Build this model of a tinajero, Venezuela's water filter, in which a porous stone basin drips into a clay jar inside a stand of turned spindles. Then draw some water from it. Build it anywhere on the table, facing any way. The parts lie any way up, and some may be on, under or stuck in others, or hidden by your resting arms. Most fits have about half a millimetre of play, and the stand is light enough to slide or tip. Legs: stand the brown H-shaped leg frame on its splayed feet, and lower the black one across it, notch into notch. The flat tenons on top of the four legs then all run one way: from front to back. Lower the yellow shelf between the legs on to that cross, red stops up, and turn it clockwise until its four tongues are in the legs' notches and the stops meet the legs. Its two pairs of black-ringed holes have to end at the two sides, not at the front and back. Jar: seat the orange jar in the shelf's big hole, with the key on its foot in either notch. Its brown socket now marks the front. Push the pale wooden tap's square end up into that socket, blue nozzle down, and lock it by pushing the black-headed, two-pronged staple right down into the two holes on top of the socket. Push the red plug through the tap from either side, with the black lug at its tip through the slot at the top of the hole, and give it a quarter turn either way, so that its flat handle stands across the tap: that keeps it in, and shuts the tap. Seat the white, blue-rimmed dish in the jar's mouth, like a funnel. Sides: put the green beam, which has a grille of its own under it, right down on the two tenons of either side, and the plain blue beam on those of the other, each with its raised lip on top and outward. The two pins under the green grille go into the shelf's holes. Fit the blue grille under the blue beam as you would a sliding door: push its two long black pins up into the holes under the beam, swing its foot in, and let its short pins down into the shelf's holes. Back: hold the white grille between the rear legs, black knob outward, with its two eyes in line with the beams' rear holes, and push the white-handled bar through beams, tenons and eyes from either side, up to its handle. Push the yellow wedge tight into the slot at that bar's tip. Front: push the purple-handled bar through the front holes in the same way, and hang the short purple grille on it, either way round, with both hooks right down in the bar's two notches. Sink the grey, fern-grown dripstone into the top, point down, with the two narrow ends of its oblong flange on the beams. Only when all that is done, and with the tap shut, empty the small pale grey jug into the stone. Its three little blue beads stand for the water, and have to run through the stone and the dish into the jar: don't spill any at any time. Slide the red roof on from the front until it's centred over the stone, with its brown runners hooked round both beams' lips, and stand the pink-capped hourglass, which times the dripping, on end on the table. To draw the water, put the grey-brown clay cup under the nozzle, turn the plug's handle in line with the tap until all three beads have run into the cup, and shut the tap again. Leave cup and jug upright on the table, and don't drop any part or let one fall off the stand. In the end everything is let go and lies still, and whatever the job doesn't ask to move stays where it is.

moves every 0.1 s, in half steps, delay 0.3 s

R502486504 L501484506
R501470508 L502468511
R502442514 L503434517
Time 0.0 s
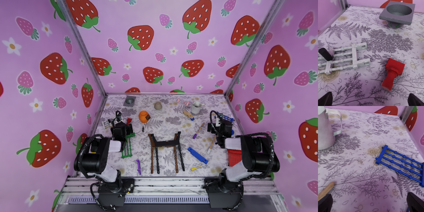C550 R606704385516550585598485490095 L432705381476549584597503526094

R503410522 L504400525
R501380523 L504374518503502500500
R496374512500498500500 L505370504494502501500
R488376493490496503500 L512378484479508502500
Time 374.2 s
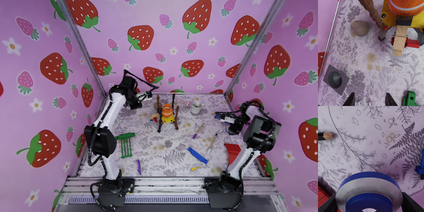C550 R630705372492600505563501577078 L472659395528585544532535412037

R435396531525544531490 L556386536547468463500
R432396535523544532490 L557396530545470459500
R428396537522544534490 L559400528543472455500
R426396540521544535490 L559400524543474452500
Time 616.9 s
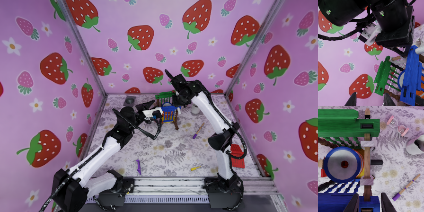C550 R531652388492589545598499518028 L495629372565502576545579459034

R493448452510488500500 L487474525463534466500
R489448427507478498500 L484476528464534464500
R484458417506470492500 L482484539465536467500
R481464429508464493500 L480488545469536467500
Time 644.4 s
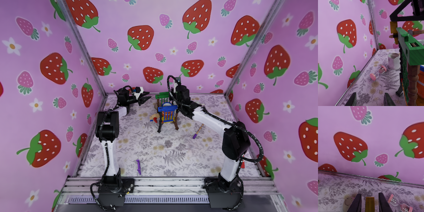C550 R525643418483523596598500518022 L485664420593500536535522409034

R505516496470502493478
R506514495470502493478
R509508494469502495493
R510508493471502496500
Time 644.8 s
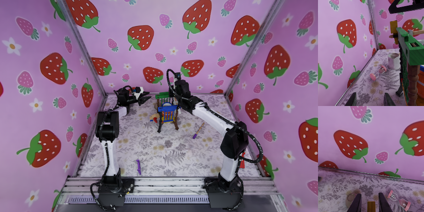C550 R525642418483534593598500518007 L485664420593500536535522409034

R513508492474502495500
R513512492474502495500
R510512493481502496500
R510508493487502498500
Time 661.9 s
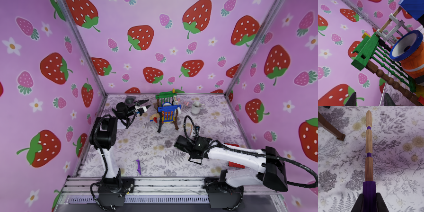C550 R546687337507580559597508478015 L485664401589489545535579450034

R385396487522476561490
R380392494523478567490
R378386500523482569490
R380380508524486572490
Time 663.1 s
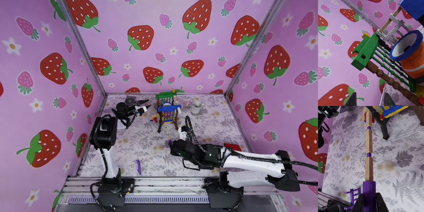C550 R515667330449563559581558508015 L485664401589489545535579450034

R475422524518504533490
R479424519517504530490
R481428516517504527490
R483430517515504526490
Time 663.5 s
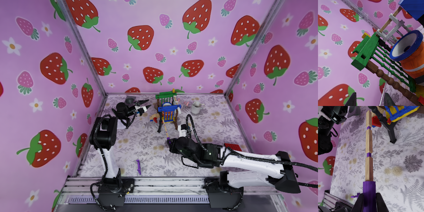C550 R514666333446558560577563509015 L485664401589489545535579450034

R484432515515506526490
R484432515515506526490
R485436514515506523490
R488448513513506519490
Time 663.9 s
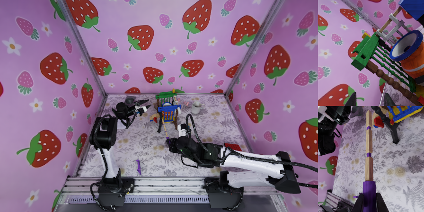C550 R513665333444557560576564510015 L485664401589489545535579450034

R489462512509504514490
R491472508506502509490
R492480504502500507490
R494488501
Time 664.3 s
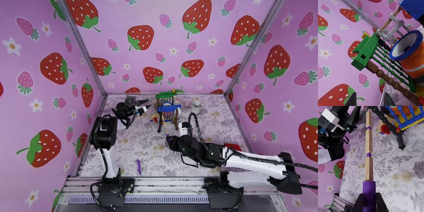C550 R512660335442550565571569511015 L485664401589489545535579450034

R496492499
hold
hold
hold
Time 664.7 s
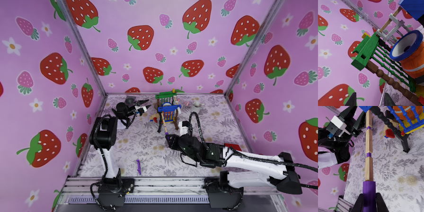C550 R511658335441547566569571512015 L485664401589489545535579450034

hold
R501504498
R501504498
R499502504
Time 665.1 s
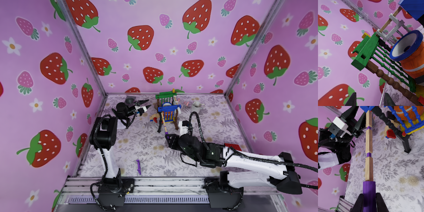C550 R511657335440546565569571512015 L485664401589489545535579450034

R496502509500500497490
R497502508
R496506512
R495510514
R493512517
R493510517
R493510512
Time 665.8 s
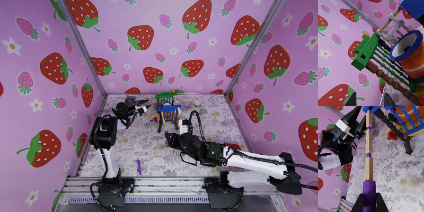C550 R511656337440546566569572512015 L485664401589489545535579450034

R492508507
R492506504
R493506502
R493506502
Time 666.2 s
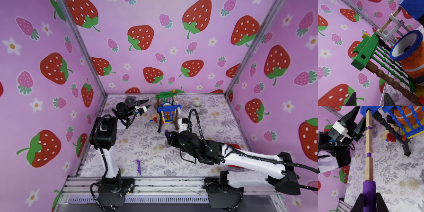C550 R511656338441547566570571512015 L485664401589489545535579450034

R495506504
R495506504
R498502503
hold
hold
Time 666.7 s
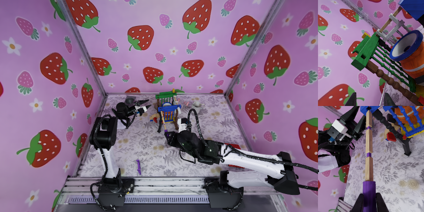C550 R510657339441547565570570512015 L485664401589489545535579450034

hold
R500500503
R502500504501502498490
hold
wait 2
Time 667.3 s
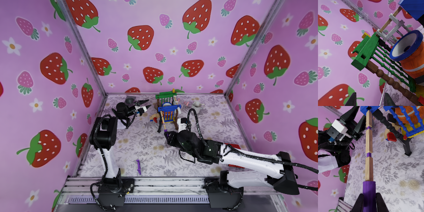C550 R510657339441547565570571512015 L485664401589489545535579450034

hold
R503502502
R505502504
R505502504
R505502504
R503502502
R504502501
R504502501
R504502501
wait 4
R500502503
R500502507
R498502509
R496502509
R496502512
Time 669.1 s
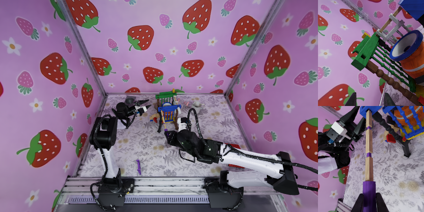C550 R511657340442547566570570512015 L485664401589489545535579450034

R495500514
R494502515
R494502518
R495500514
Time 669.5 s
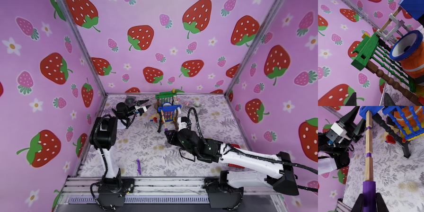C550 R511657341441547566570570513015 L485664401589489545535579450034

R496500509
R497500508
R498500506
R498500506
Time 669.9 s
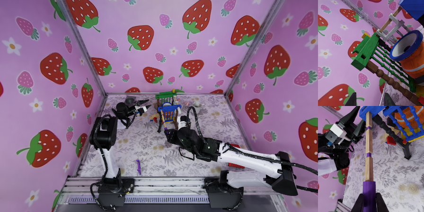C550 R510657342441547566570570513015 L485664401589489545535579450034

R496500505
R498500503
hold
hold
hold
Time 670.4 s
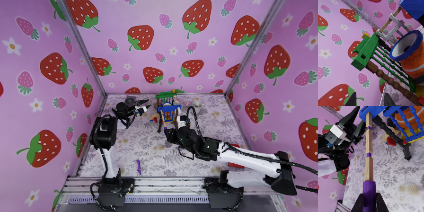C550 R510657343441547566570570513015 L485664401589489545535579450034

R500500507
R498500513
R497500520
R496500522
R496502522
R496502522
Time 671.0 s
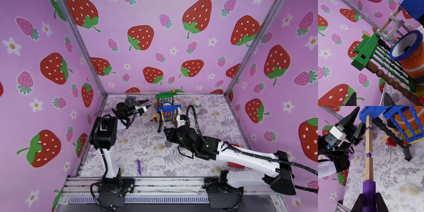C550 R509657345441547566570570512015 L485664401589489545535579450034

R497502520
R497502520
R497502520
R497502520
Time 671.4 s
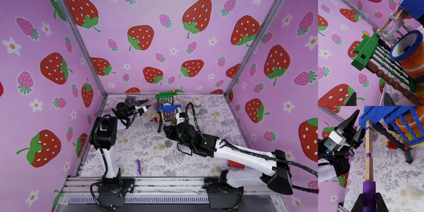C550 R509657348441547566570571511015 L485664401589489545535579450034

R498502516
R498502516
R500502517
R498502516
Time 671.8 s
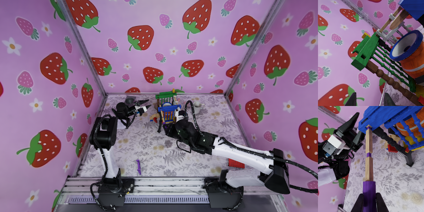C550 R508657351441547566570571511015 L485664401589489545535579450034

R500502510
R501502506
hold
hold
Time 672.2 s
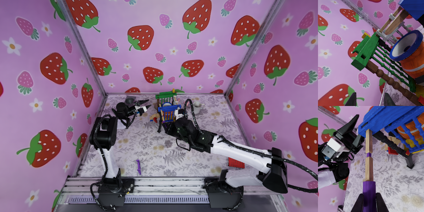C550 R508657353441547566570571511015 L485664401589489545535579450034

hold
hold
R498502509
R498500513
R496500519
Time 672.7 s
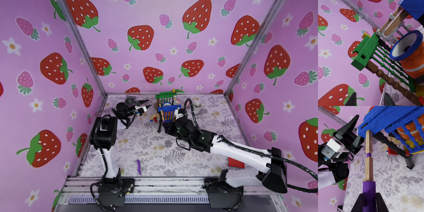C550 R508657353441547566570570512015 L485664401589489545535579450034

R497500520
R496500522
R497500520
R496500522
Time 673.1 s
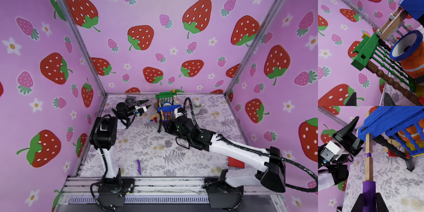C550 R508657356441547566570570512015 L485664401589489545535579450034

R497500520
R496500522
R497500520
R498500516
